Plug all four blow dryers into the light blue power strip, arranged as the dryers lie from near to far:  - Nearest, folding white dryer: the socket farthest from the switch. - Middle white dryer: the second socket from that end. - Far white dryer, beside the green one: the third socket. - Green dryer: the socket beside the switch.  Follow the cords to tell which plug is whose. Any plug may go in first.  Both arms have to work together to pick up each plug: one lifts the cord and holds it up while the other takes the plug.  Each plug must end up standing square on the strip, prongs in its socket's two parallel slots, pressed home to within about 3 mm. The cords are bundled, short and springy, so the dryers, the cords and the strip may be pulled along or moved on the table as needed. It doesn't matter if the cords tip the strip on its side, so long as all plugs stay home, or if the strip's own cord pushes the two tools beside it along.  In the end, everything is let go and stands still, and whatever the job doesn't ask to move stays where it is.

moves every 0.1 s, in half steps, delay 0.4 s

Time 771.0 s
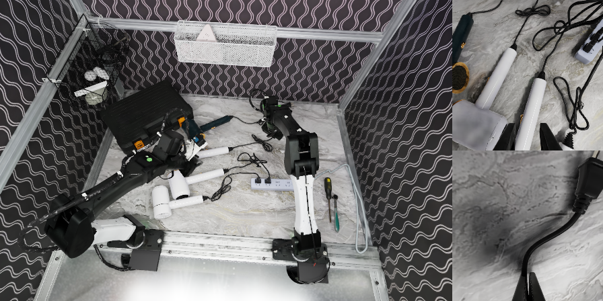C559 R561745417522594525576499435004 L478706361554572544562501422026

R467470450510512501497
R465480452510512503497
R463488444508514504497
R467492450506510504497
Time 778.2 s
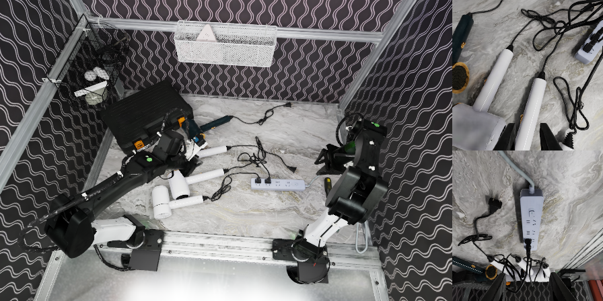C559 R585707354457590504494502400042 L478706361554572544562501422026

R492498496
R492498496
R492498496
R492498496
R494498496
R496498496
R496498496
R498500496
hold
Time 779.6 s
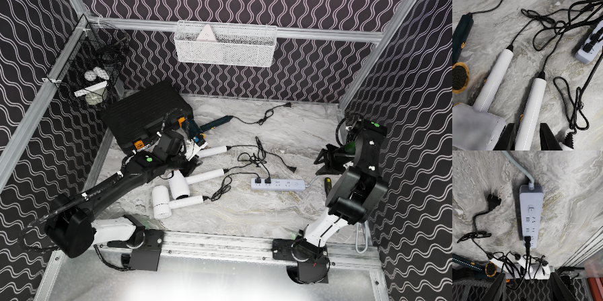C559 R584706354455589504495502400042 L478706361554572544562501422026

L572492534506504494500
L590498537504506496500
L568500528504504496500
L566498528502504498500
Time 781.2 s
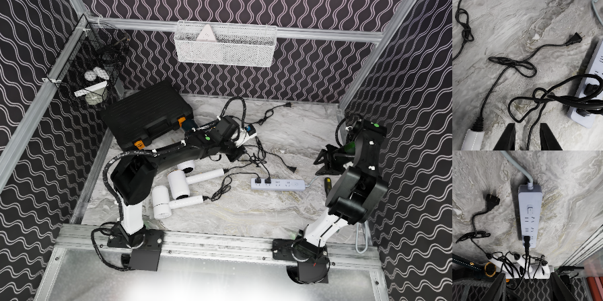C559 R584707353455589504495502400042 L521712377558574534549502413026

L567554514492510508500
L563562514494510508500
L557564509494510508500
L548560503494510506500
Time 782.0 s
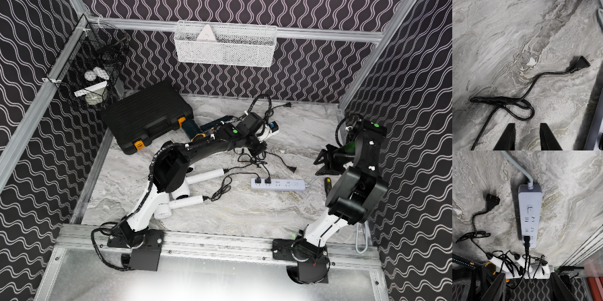C559 R584707353455589504495502400042 L544721386558576530543502410026

L522534493496506504500
L520536493494506504500
L517536489494506504500
L515532491494506504500
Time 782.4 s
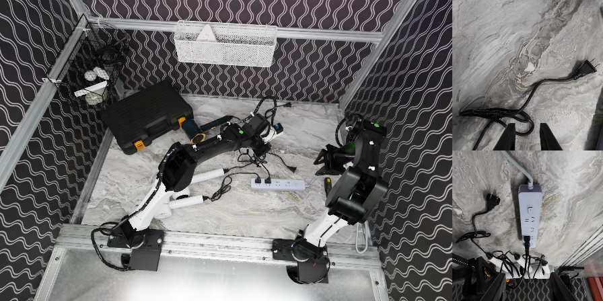C559 R584706353455589504495502400042 L548725388558577529542502409026

L513530491496506504500
L515530491496506504500
L511530489494506504500
L509528487494506504500
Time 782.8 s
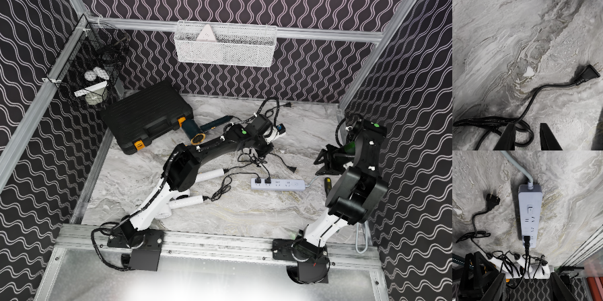C559 R584706353455589504495502400042 L551727389558577528541502409026

L503526486494506504500
L503522486496506504500
L503520488496506502500
L503520488496506502500
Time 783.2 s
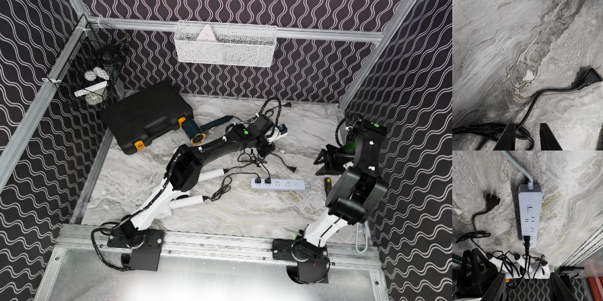C559 R584706353455589504495502400042 L553728389558577528541502409026

L503520488496506502500
L503520488496504502500
L503520488494504502500
L503520488494504502500
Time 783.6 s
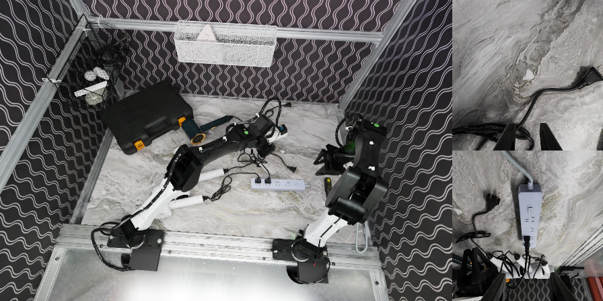C559 R584706353455589504495502400042 L553729389557577527540502409026

L503520488494504502500
L503520488496504502500
L503520488496504502500
L503518488496504502500
L503518488496504502500
L515538491
L526556496496500500500
L534572498496498500500
L536576498498496500500
L530558502
L526538506502494496500
L521524511502496494500
L517522511502496496500
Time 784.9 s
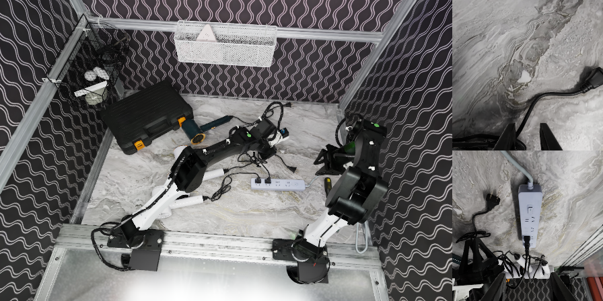C559 R584706353455589504495502400042 L556736389557578526539502408026

L515530509
L512534505
L508530504
L504524500
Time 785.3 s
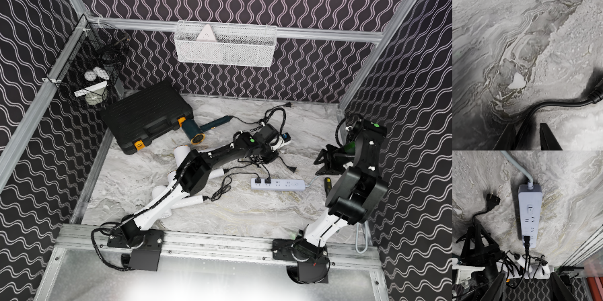C559 R584706353455589504495502400042 L559743388557578526540501408026

L502518500
L502518498500498500474
L502518498500498500474
L500520498498498502490
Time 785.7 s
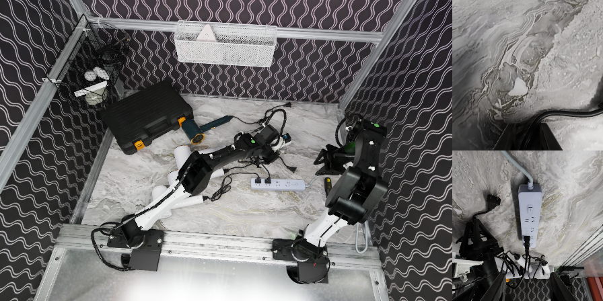C559 R584706353455589504495502400042 L560745390558577526540501408026

L494526494496498504500
L496524494496498504500
L494526494496498504500
L496510494496498504497
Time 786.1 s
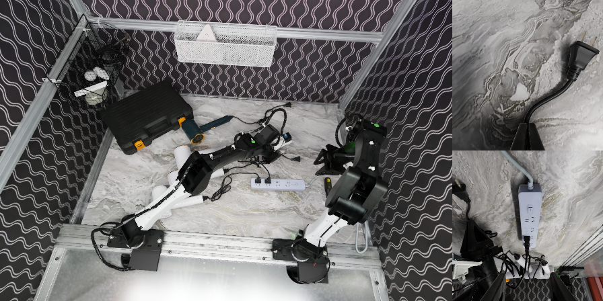C559 R584706353455589504495502400042 L561744390559576528540502409004

L494496494496498504497
L494496494496498504497
L496500494
L496502496
L498502496
L498506496
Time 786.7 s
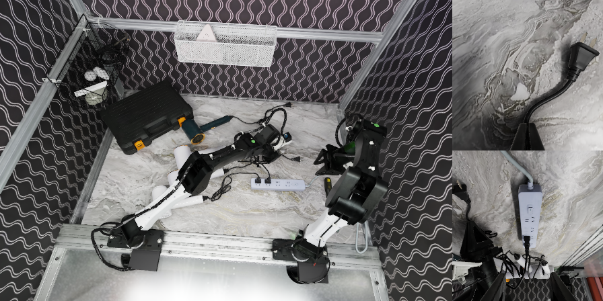C559 R584706353455589504495502400042 L561744390559576527540502409004

L498506496
L498506496
L498506496
L498506496
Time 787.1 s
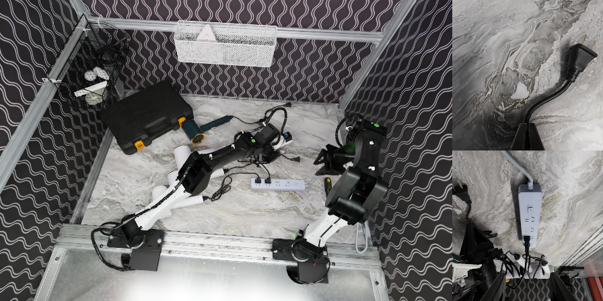C559 R584706353455589504495502400042 L561743390558576527540502409004

L498506496
L498506496
L498506496
L498506496
R485502515514494493500 L486486495492494500497
R470504528525488486500 L474464494486490499497
R460506542539482482500 L453444491478486497497
R459504557547482477500 L441412490473482492497
R468508564549484477500 L432396494469480488497
R472508570549486477500 L430390500469476486497
R486506563539490482500 L446408503477480487497
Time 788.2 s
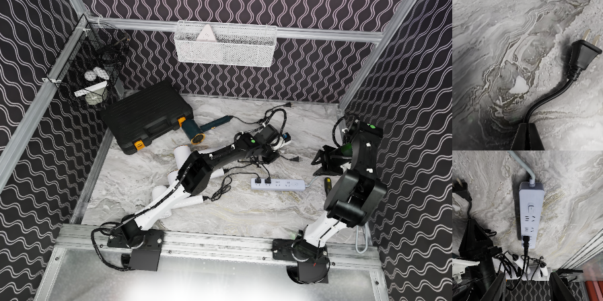C559 R580707353457590506500507400042 L559744389557578526543499410004

R488504563541490479500 L442418498473482490497
R486504565543490479500 L437426490469482490497
R487502555537492482500 L441440490473484492497
R486496561541490479500 L435428492471482492497
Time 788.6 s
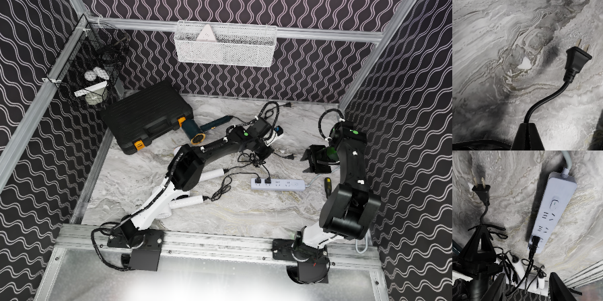C559 R572708358463591519512525404042 L550733387557580520551485415004

R484496567545490477500 L433416492471480490497
R486496559541492481500 L441426490475484491497
R482494565545490479500 L461440488457460487497
R478490573551488479500 L481456489441436484497
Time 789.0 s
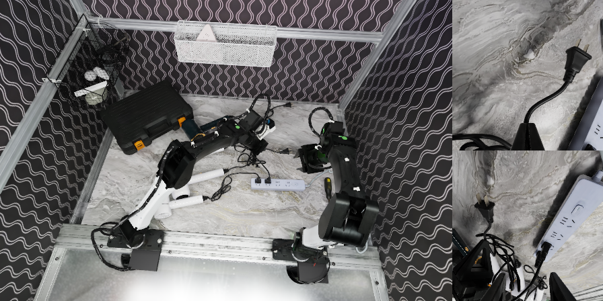C559 R568710362467590530521538410042 L543726387558580515557473423004

R469490580557486477500 L489470485423414483497
R467486584561484474500 L489476487415402483497
R469480588563484474500 L485488483431426490497
R470476592567484474500 L483502481452454499497
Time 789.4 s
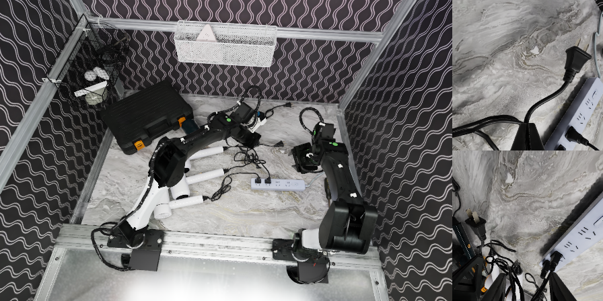C559 R563712366471587541531548418042 L537719388559580512567461437004

R468472592567484474500 L483500481448446497497
R466470592567484476500 L487496485434428494497
R470468594561488480500 L489492487425414491497
R478474592553492483500 L489492489427414490497
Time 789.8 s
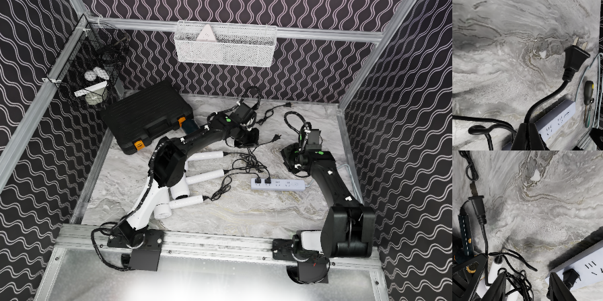C559 R556716372473580553544559433042 L536720388558581509581444483004

R483482583543494487500 L491490491435424490497
R492480565533498490500 L491490491453446493497
R493480557528500494500 L491490491470468494497
R493480551524500495500 L491490491482484497497
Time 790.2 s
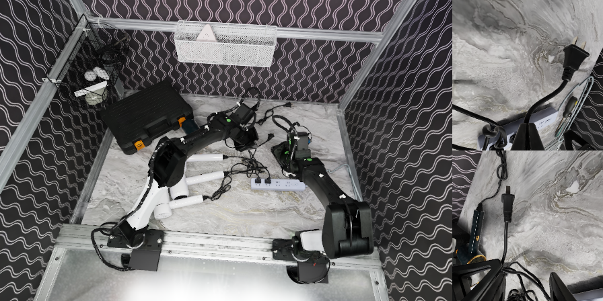C559 R550717380474570567556567451042 L535720387557582506578443525004

R493488549522500497500 L493488490488492497497
R493488547520500497500 L493486490492496496497
R493486547520500497500 L493486490494498496497
R493484545520502497500 L493486490494500496497
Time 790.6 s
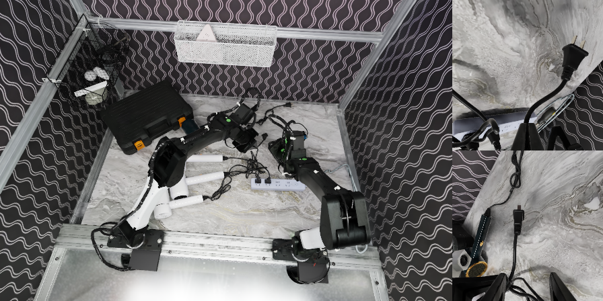C559 R549718385475565572560569459042 L535721388557582505566450555004

R491484545520502497500 L493486490
R493478543520502497500 L493486490
R496476540518502499500 L494486492
R498472536518502499500 L493486490
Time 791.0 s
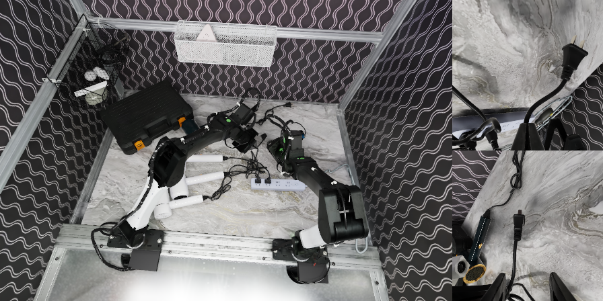C559 R548720388475564572561569460042 L535721388557582505565451558004

R498472536518502499500 L494486492
R498472536518502499500 L494488492
R498472536518502499500 L494486492
R498472536518502499500 L494486494
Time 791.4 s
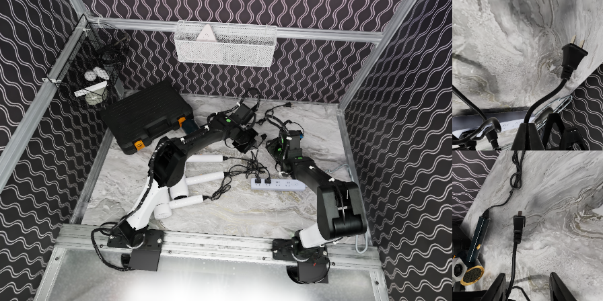C559 R548722389475564573561568460042 L535721387558582505565451559004

R498472536518502499500 L494486494
R498472532516502499500 L494486494
R498472526516500499500 L494486494
R497478518512500499500 L494486494
R497486512508500500500 L494486494
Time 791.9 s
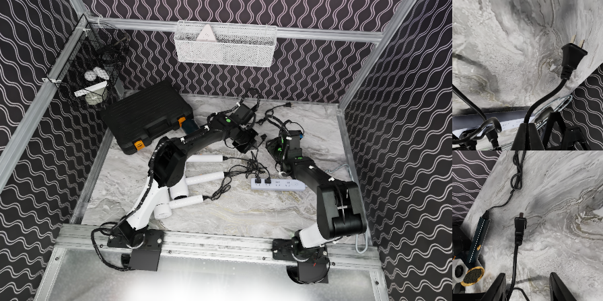C559 R548722390476564573561569461042 L535721387558582504565451559004

R496488508 L494486494
R496490508 L496484496
R496490508 L498484496
R496490508 L500486498
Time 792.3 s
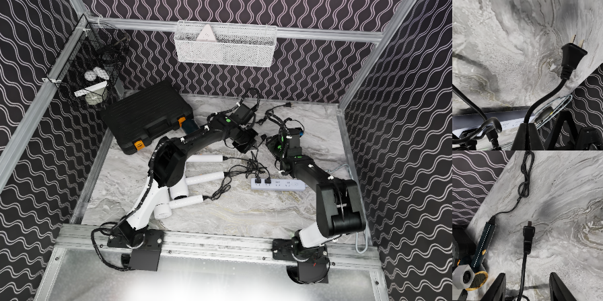C559 R548719392477560576561570464042 L535721387558581504565451559004

R496490508 L500492498
R496490508 L500494500
R498492506 L500494500
R498494504 L502492502
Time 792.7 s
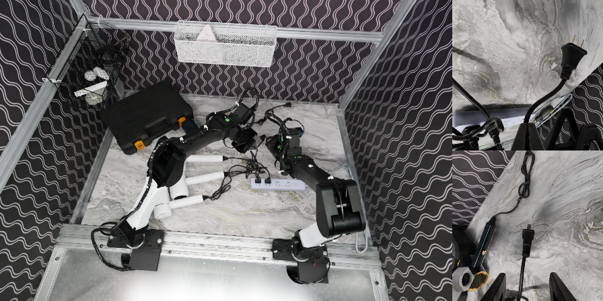C559 R548719392477560577562570464042 L534720386558581503564452560004

R500496502 L502492502
L502492502
L502492502
L502492502
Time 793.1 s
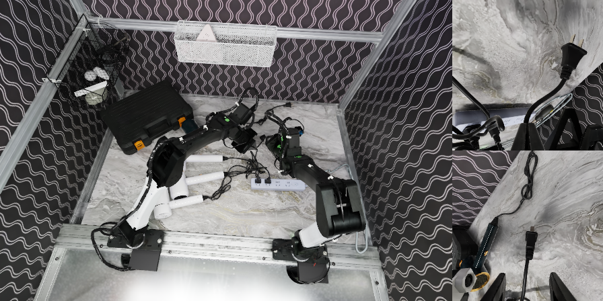C559 R547718393477559577562571465042 L534720386558581502564452560004

L500492502
L502492502
R491514511494502502500 L500496500
R483528519488502505500 L500502500500500500497
R476542526482504507500
R477550521479506509500
R481548517479506509492
R485546513480506507492
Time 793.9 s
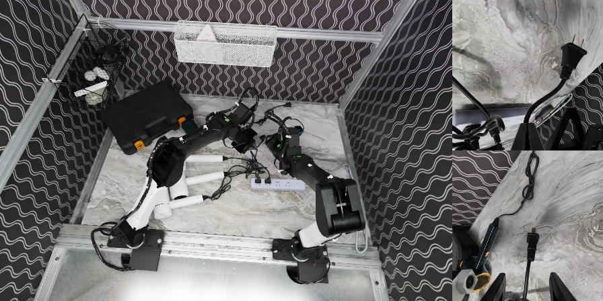C559 R547719395477559577562571465042 L534720386558581502564452560004

R490536505484504505495
R492534502488504505500
R494532502490504503500
R494532504492504502500
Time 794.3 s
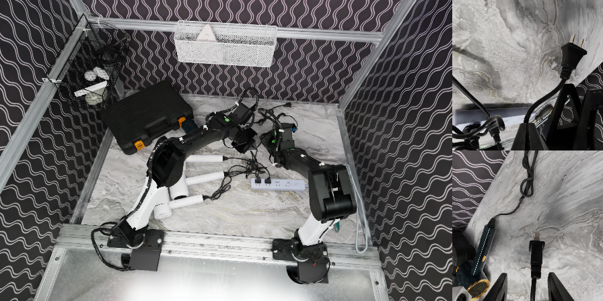C559 R543724400475563574559570460037 L534720386558581503564452560004

R496522504494502502500
R496516506
R497512510
R497516510
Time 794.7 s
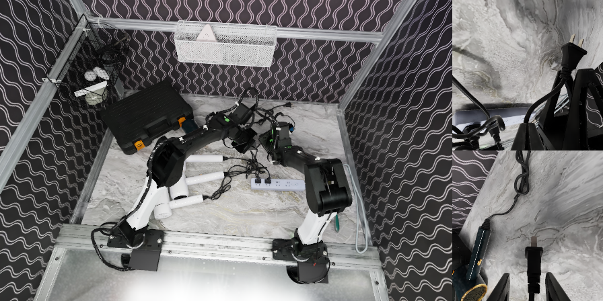C559 R541728402475565572558569457035 L534720386558581503564452560004

R497520510
R496518506
R496512504
R498506500
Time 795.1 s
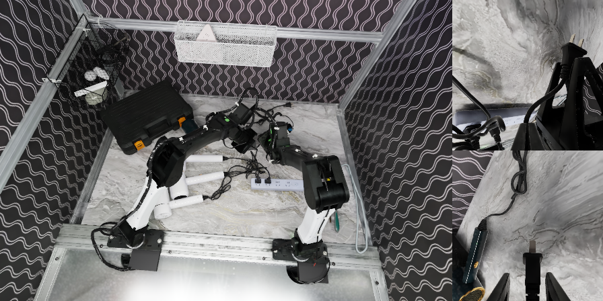C559 R541730404475566571558569456035 L534720386558581502565452560004

R498506498498502502466
R498506498496502502466
R500508496496502502487
R498506496496502502488
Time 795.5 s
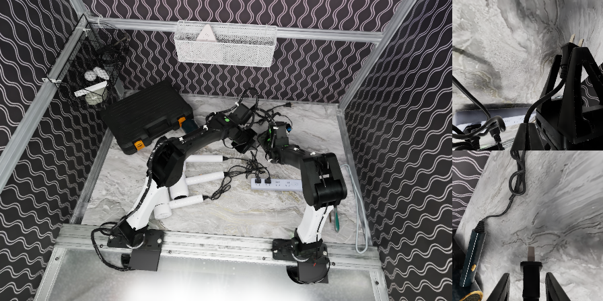C559 R540732405475566571558569456035 L534720386558581502565452560004

R498506496496502502488
R498508496496502502488
R498506496
R498508496
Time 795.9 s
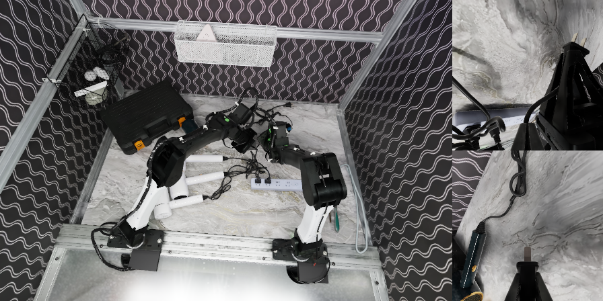C559 R541732405476566571558569456013 L534720386558581503564452560004

R498508496
R498506496
R498508496
R498508496
R498508496
R498506496
R498508496
R498506496
R498506496
R498506496
R498506496
R498506496 L498500500500500500523
R498506496 L498500500500500500523
R498506494 L498500500500500500517
R498506494
R500506494
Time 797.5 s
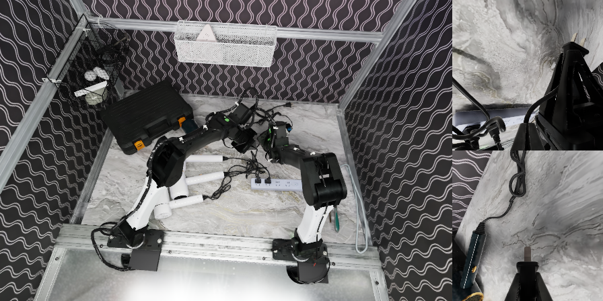C559 R541732405476566571557569456013 L534720386558581503564452560006

R500506494
R500506494 L482478503
R500506494 L466456502
R502506494 L458432501504502502500
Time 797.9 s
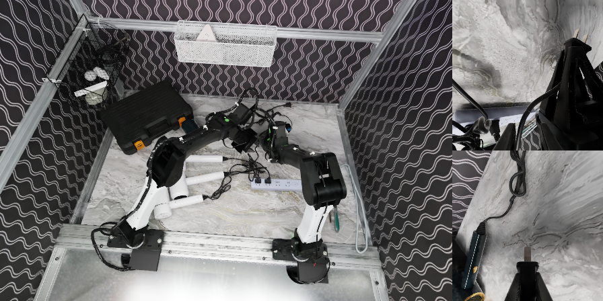C559 R540732405476566571557569455013 L534720386559581501564452560026

R502506496 L456414501508504502500
R502506496 L464406500512510501500
R502506496 L476402499514514501500
R502504496 L486428499512512501500
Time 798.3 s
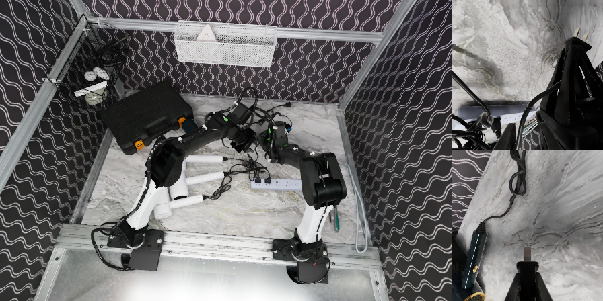C559 R540732405476566571557569455013 L532718385559581501564453560026

R508502473486506507490 L486428497512514501500
R515498451473512512490 L482430497512516503500
R515496453475510512490 L486442499512514503500
R523480445471514514490 L488448503512514503500
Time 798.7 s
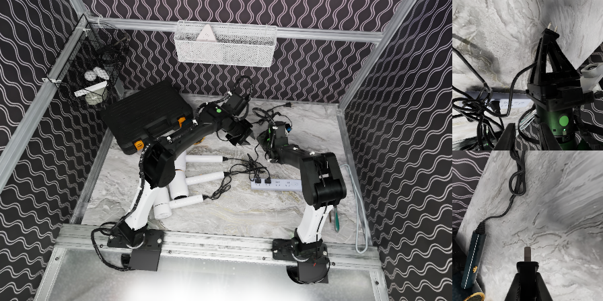C559 R540732405476566571557569455013 L528704386560580504565449556026

R526472436469516518490 L486472499507514510500
R534470426461520522490 L488490503531544514500
R535470418457522523490 L488516503555572519500
R533472414455520525490 L486548501572594526500
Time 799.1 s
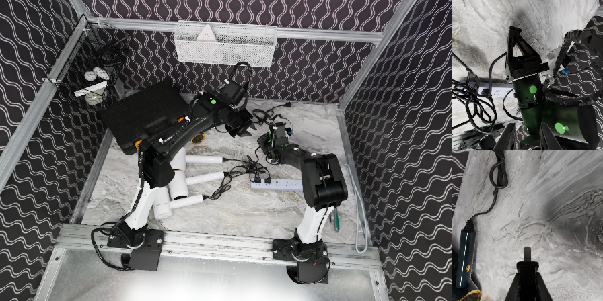C559 R541734400477573565553565446013 L528689386563578507566442547026

R530476408453520525490 L490550505582606527500
R528478404451520525490 L494536506590614523500
R524476404452520527490 L497528510595618520500
R515478411455518525490 L480530535577588517500
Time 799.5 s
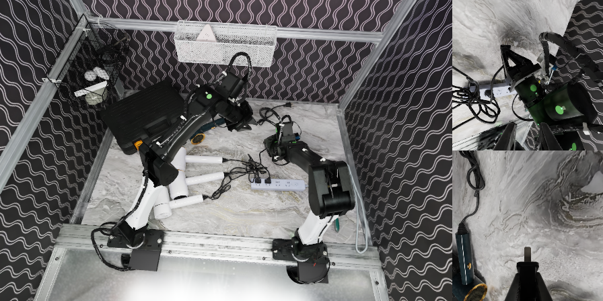C559 R546730392477581555541559430013 L527681385563577509574437521026

R507480417459516525490 L464532560559558516500
R501480424463514522490 L447532581545534513500
R502480428465514522490 L441528592539522512500
R502478432467514522490 L445528591537516512500
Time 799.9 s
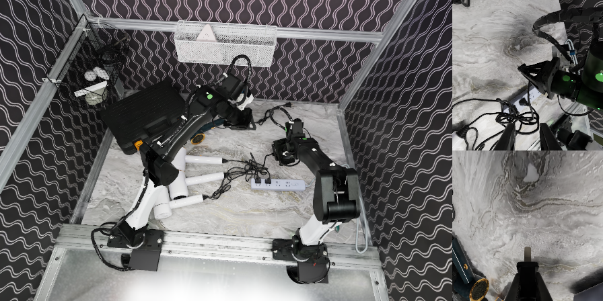C559 R552728381475588540526546415013 L526683383561579509573448456026

R502476434467514522490 L451528587535514512500
R500478432467514522490 L453536587535514512537
R498478432467514522490 L453546589533514512537
R496482434469512520490 L455552585529512510519
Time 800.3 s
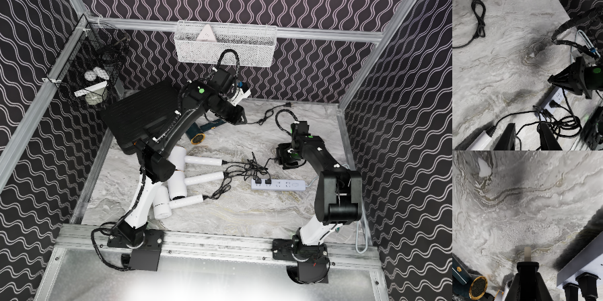C559 R554728373470592526516532407013 L517684393560579516566463434026

R494486436473512520490 L461556579527512510500
R492492440475510518490 L466566574527512508500
R492494442477510517490 L472564566525512509500
R492500442479508515490 L474568562522510507500
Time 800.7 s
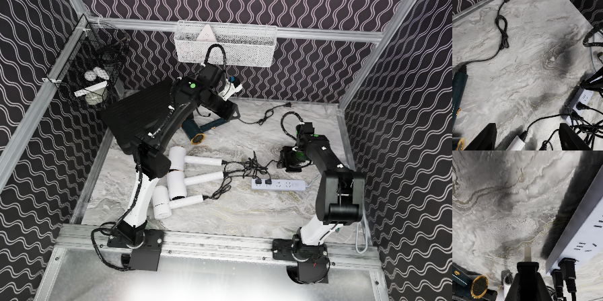C559 R555727366466592516507520402013 L508687403558578523563475427062

R490506442479508515490 L476556562526510504500
R491506444481506515490 L476564562524510505500
R491502450483504513490 L474566560524510507500
R491500456485504511490 L476560562524510505500
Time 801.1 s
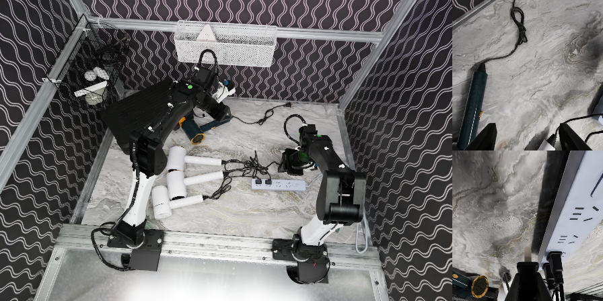C559 R556727362462592511501512401013 L502699411555580525561482423062

R492498460487502511490 L479564557520508505500
R492498460487502511490 L485560547516508505500
R492498460489502509490 L488566541512506507500
R492498462489502509490 L488570535508506508500
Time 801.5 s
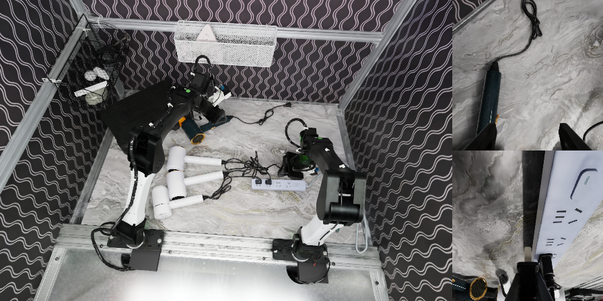C559 R555729359460591507498507400013 L497709417554579529559489420062

R492496462489502509490 L488570531506506508500
R492494466491502509490 L486566529504504508500
R492494466491502509490 L486562527502502506500
R492494466491500509490 L487558523502502506500
